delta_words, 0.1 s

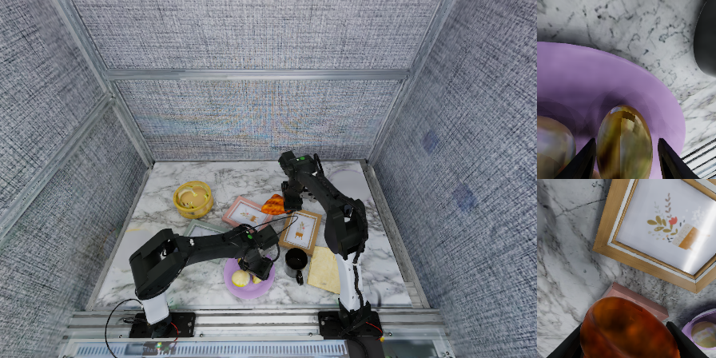R 77 773 525, -12 99 6, 6 6 -100, 72. L -33 867 287, 19 98 -9, 84 -21 -50, 54. Camera 896, 0 76 65, 100 0 0

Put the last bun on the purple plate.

R close 32 L right 3 up 3 near 2 cw 1 tipright 1 open 1
